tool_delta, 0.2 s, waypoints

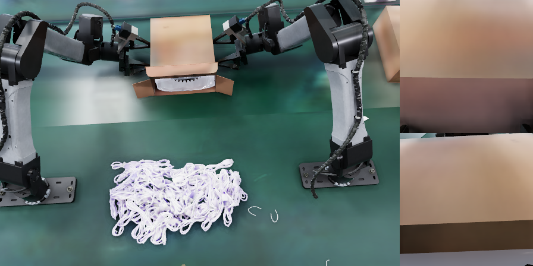R 42 765 646, -97 24 -7, -7 2 100, 86. L -174 771 639, 97 25 6, 7 -2 -100, 85. Camera 809, -1 90 43, 100 2 0

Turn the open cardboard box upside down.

R534479502500507478499 L537527502497509523501
